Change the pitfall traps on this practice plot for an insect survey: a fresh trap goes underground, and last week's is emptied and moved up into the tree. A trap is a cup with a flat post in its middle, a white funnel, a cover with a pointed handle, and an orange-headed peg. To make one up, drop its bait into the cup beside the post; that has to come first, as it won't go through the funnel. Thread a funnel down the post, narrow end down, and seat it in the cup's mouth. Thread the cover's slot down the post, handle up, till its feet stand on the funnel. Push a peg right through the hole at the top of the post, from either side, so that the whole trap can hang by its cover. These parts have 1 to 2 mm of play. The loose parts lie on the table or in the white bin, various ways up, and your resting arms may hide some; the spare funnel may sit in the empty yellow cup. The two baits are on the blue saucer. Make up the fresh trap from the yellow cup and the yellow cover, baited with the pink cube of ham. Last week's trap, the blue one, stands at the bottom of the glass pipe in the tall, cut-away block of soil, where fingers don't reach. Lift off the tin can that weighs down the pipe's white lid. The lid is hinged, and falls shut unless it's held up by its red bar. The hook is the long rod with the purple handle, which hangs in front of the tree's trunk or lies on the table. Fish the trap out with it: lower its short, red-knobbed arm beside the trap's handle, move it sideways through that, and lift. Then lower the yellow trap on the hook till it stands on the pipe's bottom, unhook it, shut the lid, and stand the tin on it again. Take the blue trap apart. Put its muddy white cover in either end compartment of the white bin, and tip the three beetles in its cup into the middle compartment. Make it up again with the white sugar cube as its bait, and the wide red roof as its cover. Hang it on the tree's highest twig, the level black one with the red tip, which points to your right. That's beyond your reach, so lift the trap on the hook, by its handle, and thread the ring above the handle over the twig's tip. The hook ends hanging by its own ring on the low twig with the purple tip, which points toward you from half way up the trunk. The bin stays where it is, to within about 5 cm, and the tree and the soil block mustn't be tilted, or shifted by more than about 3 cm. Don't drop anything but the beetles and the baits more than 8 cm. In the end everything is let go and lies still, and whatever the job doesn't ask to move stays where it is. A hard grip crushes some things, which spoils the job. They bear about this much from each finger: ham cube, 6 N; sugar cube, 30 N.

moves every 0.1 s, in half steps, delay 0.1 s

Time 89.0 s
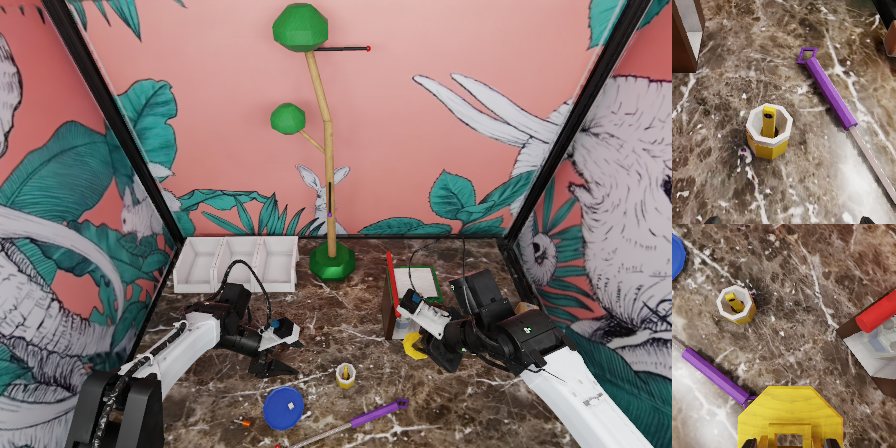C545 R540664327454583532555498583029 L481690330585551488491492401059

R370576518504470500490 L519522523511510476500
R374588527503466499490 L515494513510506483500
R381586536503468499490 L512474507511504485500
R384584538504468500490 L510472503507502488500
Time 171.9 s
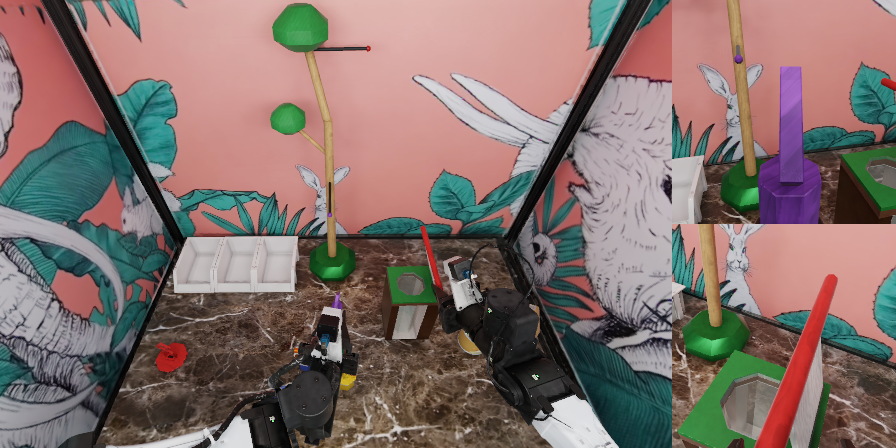C545 R557647353476531592594484530041 L503642334520500598598501480018

L514484499501500494490
L507484499501500494490
L502484501501500494490
L502484501501500494490
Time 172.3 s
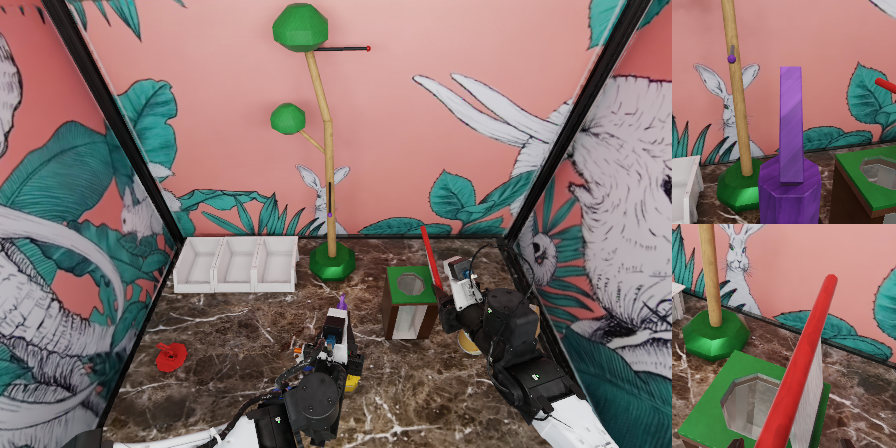C545 R557647353476531592594484530041 L505642333520500598598501480018

L502484501501500494490
L502484501501500494490
L502486501
L500492500
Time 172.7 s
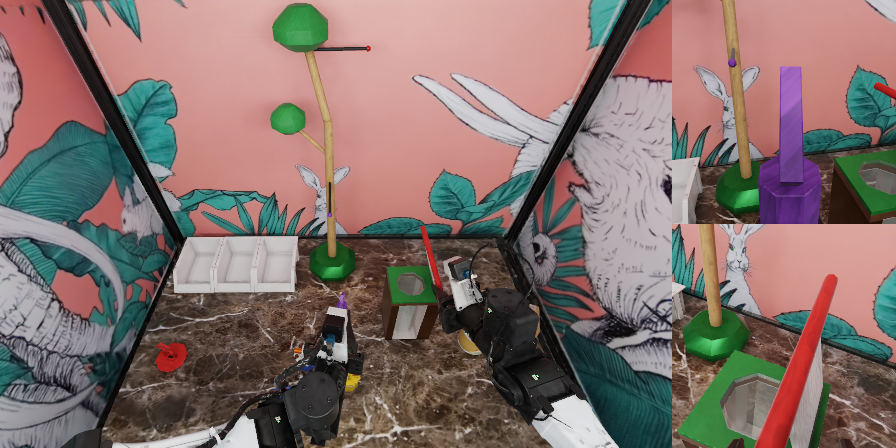C545 R557647353476531592594484530041 L505640333520499598598500480018

hold
hold
hold
L493500501501494498490
L488500500499486497490
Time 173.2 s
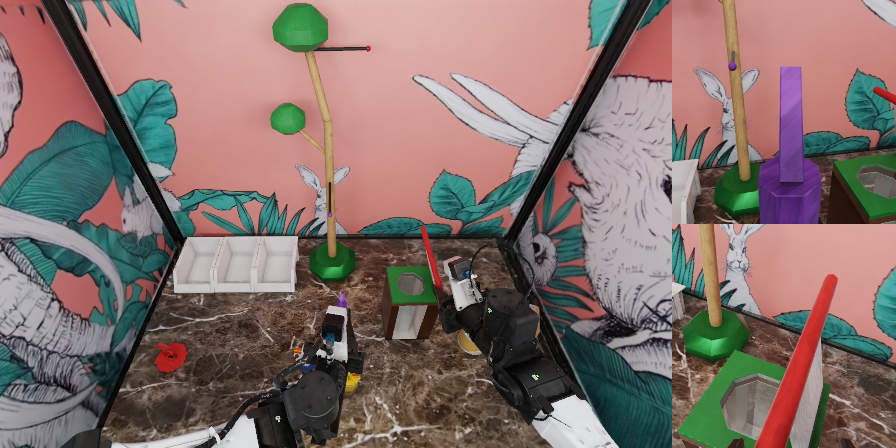C545 R557647353476531592594484530041 L505640333520499598598499480018

L487502499499482497490
L488504500500482500490
L487506499500482500490
L487504499500482500490
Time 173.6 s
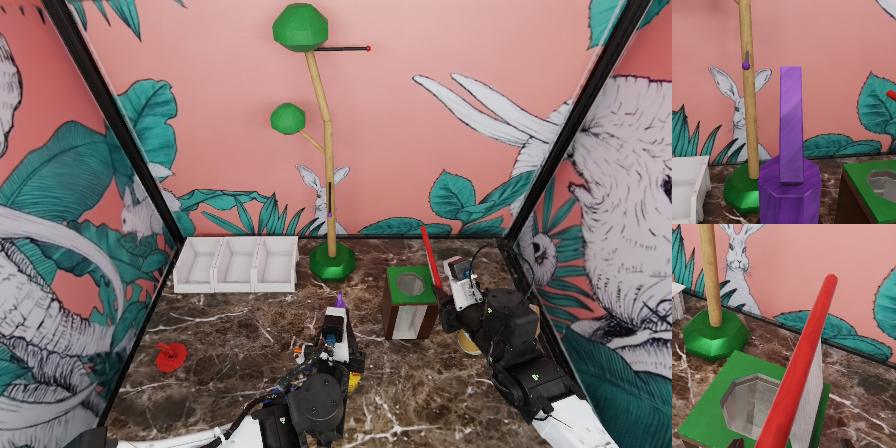C545 R557647353476531592594484530041 L504640333513499599599498487018

L488502498500482500490
L489502499499484502490
L489504499499484502490
L489506499500484504490
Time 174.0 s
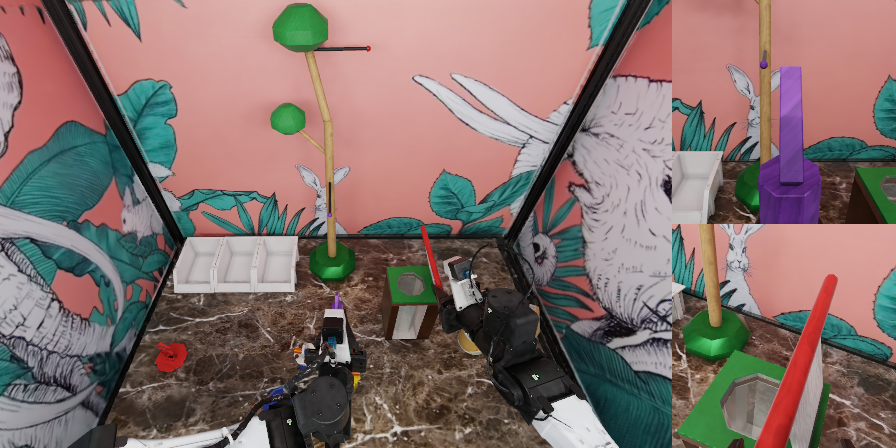C545 R557647353476531592594484530041 L503640333505499600600496495018

L492508498500484504490
L497508498499486506490
L501504498499490506490
L504504500499494506490
